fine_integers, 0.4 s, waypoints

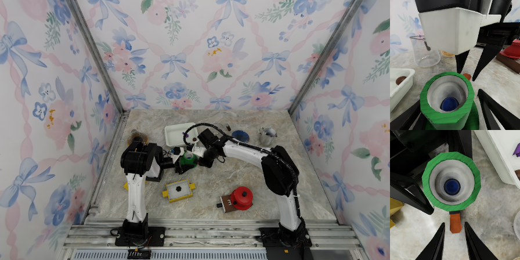R 338 41 45, 16 33 -93, 93 -37 3, 35. L 353 105 38, 23 -97 -10, -97 -23 3, 79. Camera -120 83 879, 63 0 -78, 0 -100 1
33809,4143,4538,-24070,-16500,-4871,3539,35272,10506,3849,14694,-11342,13011,7933

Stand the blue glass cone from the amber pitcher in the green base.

33602,3046,5425,-24527,-16716,-4311,3582,35366,12768,5351,14640,-11401,13391,8048
